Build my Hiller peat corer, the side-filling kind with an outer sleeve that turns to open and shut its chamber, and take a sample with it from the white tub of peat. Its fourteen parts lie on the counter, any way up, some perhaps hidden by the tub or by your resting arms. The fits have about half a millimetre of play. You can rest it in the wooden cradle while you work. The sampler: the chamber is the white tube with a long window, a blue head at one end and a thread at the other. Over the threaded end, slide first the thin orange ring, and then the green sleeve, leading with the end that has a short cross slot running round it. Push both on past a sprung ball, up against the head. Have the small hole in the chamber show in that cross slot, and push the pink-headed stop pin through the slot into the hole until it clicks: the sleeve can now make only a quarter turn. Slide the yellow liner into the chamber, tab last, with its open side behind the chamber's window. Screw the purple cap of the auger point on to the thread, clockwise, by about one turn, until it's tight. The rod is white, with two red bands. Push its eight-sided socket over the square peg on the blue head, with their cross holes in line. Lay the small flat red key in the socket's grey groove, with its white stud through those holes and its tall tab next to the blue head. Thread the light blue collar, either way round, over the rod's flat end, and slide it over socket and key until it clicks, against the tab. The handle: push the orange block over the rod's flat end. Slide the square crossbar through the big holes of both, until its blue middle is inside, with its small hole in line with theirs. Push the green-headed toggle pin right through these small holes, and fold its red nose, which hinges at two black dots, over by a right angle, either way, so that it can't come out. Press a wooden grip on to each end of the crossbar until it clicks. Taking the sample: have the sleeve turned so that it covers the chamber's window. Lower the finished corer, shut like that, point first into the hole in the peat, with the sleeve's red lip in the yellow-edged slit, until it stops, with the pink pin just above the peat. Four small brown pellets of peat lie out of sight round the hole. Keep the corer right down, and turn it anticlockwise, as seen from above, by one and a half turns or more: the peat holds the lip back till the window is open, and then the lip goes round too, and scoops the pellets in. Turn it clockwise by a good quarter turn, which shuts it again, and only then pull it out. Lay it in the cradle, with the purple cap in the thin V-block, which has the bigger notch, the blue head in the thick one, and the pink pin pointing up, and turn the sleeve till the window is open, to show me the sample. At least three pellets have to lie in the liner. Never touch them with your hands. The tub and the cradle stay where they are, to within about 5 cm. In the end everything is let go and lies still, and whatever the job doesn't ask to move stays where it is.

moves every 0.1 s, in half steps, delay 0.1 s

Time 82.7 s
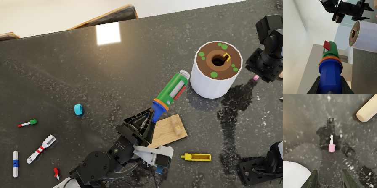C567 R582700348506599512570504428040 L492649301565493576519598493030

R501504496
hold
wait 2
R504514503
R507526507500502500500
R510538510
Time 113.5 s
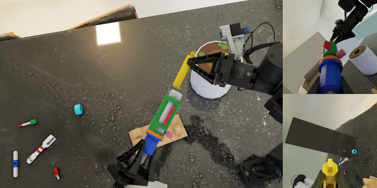C567 R512628324406505532513596525020 L490641279551476582568570478030

R511476488489502514490
R507482493494502509490
R507484495499502506490
R507484495
R507484493
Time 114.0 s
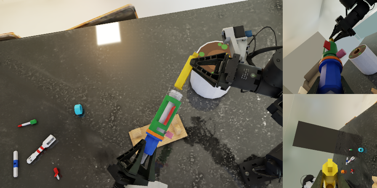C567 R513626323405501532508598520020 L490641279551476582568570478030

R507486495
R505490497
hold
hold
hold
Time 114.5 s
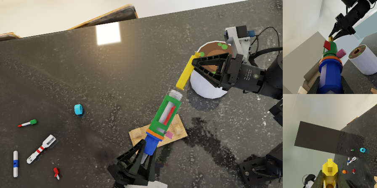C567 R514624322405499532506598520020 L490641279551476582568570478030

R498498498
R498498491
R494500489
R496504491
R496508497
R498508502
R500504502
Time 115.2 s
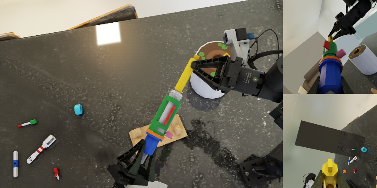C567 R513623320405498532505598521020 L490641279551476582568570478030

R500504502
R500504500
R500504500
R500504500
hold
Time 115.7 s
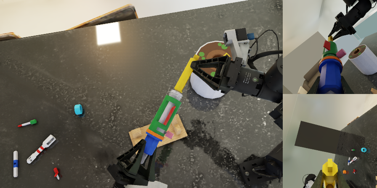C567 R513624320406498533505598521020 L490641279551476582568570478030

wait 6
R498502498
R498502498
R498502498
R498502498
R497502495
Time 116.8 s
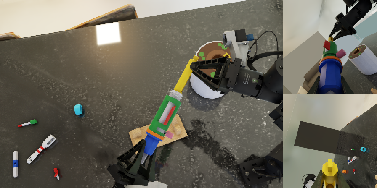C567 R513624319406499533506598520020 L490641279552476582568570478030

R497500495
hold
hold
hold
hold
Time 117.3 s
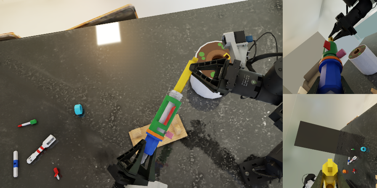C567 R512625319406499533506598520020 L490641279552476582568570478030

R500500498
R499498496502502500490
R497500493
R497502493
R494502491
R492504490
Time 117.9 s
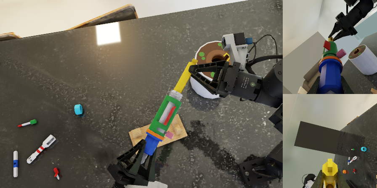C567 R512625317406498533506598521020 L490641279552476582568570477030

R494502491
R495502493
R494502491
R494502491
R494502491
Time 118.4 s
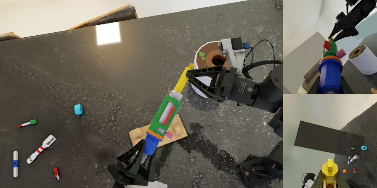C567 R510625315406499534506598520020 L490641279551476582568570478030

R491504486
R489504484
R486506479
R483508474503492496490
R500500500500500500490
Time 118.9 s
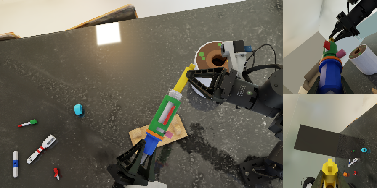C567 R510625315408498539506598519021 L490641279551476582568570478030

R500500500500500500490
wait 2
R498500500502494498490
R495500503505490497490
R494498501505490497490
R494498501504492499490
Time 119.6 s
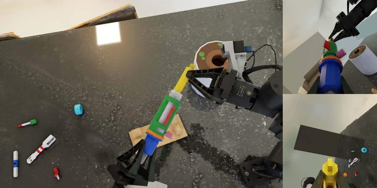C567 R510626315407498537506598519020 L490641279552476582568570477030

R498494502506496499490
R499494506
R500494508
R500494508
R501494506
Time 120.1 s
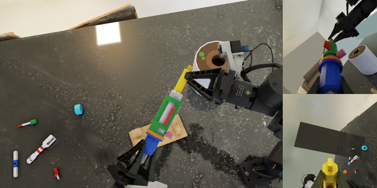C567 R509626314406498535506598520020 L490641278552476582568570477030

R501496506
R501496506
R501496504
R503494505
R503494505
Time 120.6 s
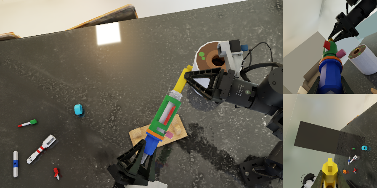C567 R509626314406498534506598521020 L490641279552477582568570477030

R503494505
R503494505
R503494505
R504494503
R501494504
R501494504
R500498500500504500490
R499502496
R499502496
R498504491
R495506485
R493508482
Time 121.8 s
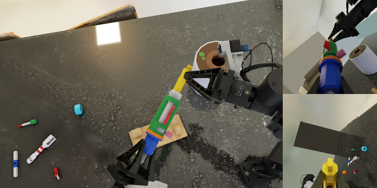C567 R509626314406498535506597521020 L490641279551476583568570478030

R491510482
R488512477
R487514473
R486516469498496500490
R483518464496492499490
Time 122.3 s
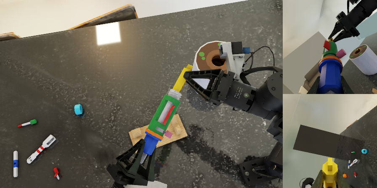C567 R509625315409497540507597522020 L490640279551476583568570479030

R481522462496490499490 L502504498
R479524459496486499490 L502504498
R476526455496484499490 L502506498
R476526455496482497490 L502506498
R478526455496480497490 L502506498
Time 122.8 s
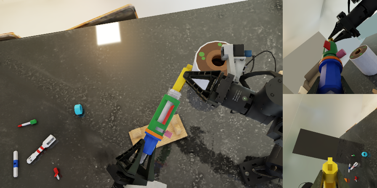C567 R509624315411496546507597522020 L489640279551475583569569479030

R478526455496478497490 L504506499
R478526455496476497490 L504506499
R478526455496476497490 L502506498
R478526455496476497490 L502506498
R500500500500500500490 L502504498
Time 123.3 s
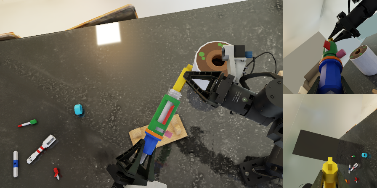C567 R509624315412496546507597522020 L490640279551475583569569478030

L502504498
L502504498
R497500495 L502504498
R495502495500494500490 L502504498
R493502495500492500490 L502504500
R490504490500492500490 L502504498
R487504483500492502490
R487504481500494502490
R486506479
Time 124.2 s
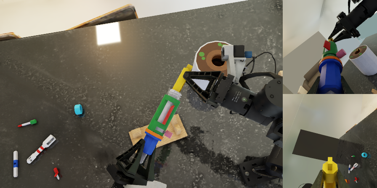C567 R509625315412496547507597522020 L490640279551476583569569478030

R483508474500494502490
R483510472500492500490 L502504498
R480512468498488500490 L502504498
R477514461498486500490 L502504498
R475514459500484500490 L502504498
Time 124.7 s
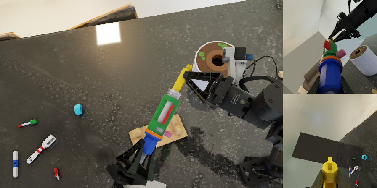C567 R509624315414495551507597521021 L489640279551475583569569478030

R474516456500482500490 L504506499
R472516454498478498490 L504506499
R472516456498476498490 L504506499
R472516456498474498490 L504506501
R472516456498474498490 L504506501
